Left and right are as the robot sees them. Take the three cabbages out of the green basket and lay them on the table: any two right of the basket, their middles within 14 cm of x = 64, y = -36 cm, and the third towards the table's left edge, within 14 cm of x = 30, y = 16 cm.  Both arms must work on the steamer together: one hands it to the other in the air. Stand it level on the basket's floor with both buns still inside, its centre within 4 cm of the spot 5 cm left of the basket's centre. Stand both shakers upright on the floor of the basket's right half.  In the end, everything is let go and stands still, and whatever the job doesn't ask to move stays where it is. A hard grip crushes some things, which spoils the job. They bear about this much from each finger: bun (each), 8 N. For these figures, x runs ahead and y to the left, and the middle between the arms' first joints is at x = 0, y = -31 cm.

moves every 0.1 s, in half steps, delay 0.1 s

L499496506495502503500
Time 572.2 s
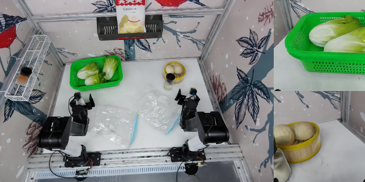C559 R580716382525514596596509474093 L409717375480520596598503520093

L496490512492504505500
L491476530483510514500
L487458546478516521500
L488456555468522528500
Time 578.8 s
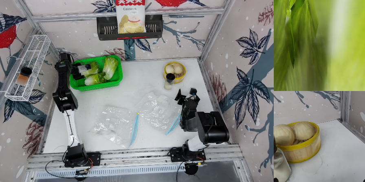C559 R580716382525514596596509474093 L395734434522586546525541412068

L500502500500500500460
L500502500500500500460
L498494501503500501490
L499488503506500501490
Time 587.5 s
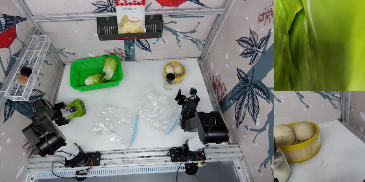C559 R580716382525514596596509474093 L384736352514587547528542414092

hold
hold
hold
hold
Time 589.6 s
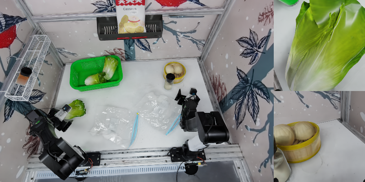C559 R580716382525514596596509474093 L390720341510577564580532449092

L518466529503452467500
L513470532498450468500
L508470535496448467500
L502464544494448468500
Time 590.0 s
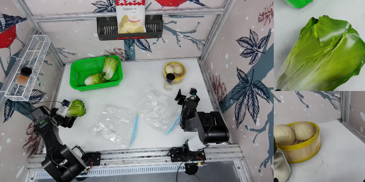C559 R580716382525514596596509474093 L396717344513576563593513465092

L496454553494448473500
L491452560493448474500
L492460562490446473500
L493464564487446473500
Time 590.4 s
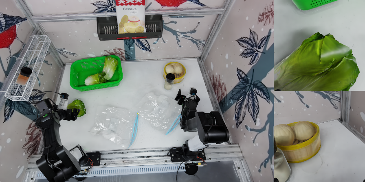C559 R580716382525514596596509474093 L398713352513578561599496485092

L495466563487446473500
L494466565487446475500
L495466567487446475500
L498468570485446476500
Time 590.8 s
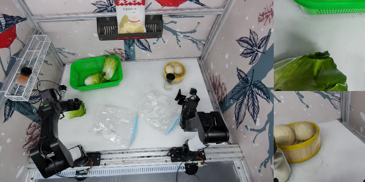C559 R580716382525514596596509474093 L400710361513582556598480508092

L498468570485446476500
L499470572485446476496
L499470569483446477500
L500474571484446479500
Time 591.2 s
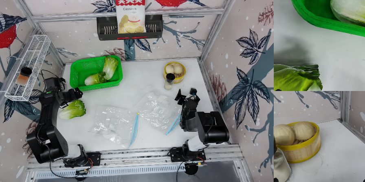C559 R580716382525514596596509474093 L401707372513585550589468532089

L502476570483446480500
L505480571483446480500
L505482571481446481500
L508486571481446481500
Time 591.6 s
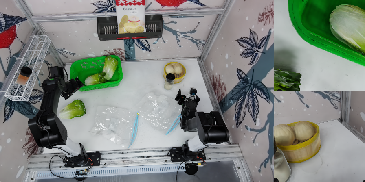C559 R580716382525514596596509474093 L403704384513588545574461554089

L508490568479446482500
L510496567480446484500
L510502565480444484500
L512510563480444484500
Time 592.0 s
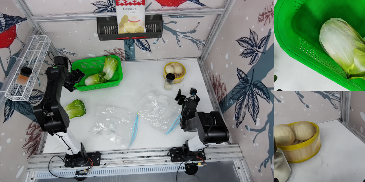C559 R580716382525514596596509474093 L405704396514591539554460574089

L512516566480444484500
L512526566480446484500
L512532559481448486500
L509530540485460491500
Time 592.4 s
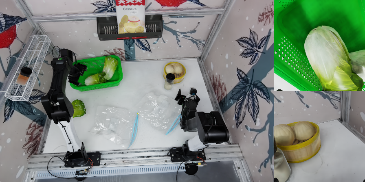C559 R580716382525514596596509474093 L407707407515592535530462587089

L508528531487466494500
L507524526491472496500
L505522530494474499500
L507524526493478500500
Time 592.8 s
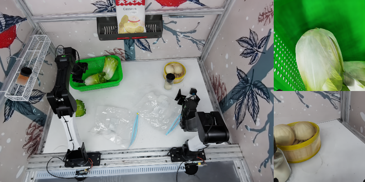C559 R580716382525514596596509474093 L408710411516593532516465592089

L506522525494482502500
L503516519497486502500
L502516515496488505500
L501514516498490504500
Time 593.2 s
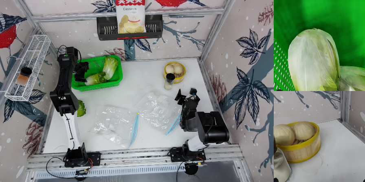C559 R580716382525514596596509474093 L409713413516594531507468595089

L501518521498490504500
L502520518498490504500
L504516514498492504500
L504512510499496506500
